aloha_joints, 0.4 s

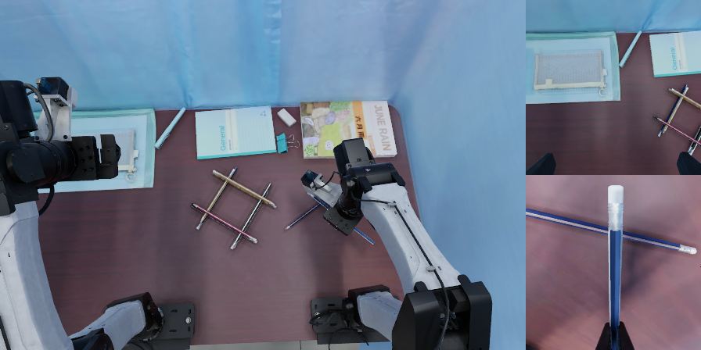R joints 7 77 50 -62 1 -41, 209 -207 71, 1 -1 -100, 74 -67 1, 6. L joints 12 76 99 -84 7 10, 273 267 313, 50 -1 -87, -1 -100 1, 95. Camera 15 -13 867, 35 -2 -93, -4 -100 1
[0.213, 1.320, 1.719, -1.462, 0.125, 0.179, 1.00, 0.119, 1.350, 0.867, -1.079, 0.012, -0.722, 0.06]

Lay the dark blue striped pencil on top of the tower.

[0.213, 1.320, 1.719, -1.462, 0.125, 0.179, 1.00, 0.564, 1.638, 1.189, -1.126, 0.004, 0.391, 0.00]
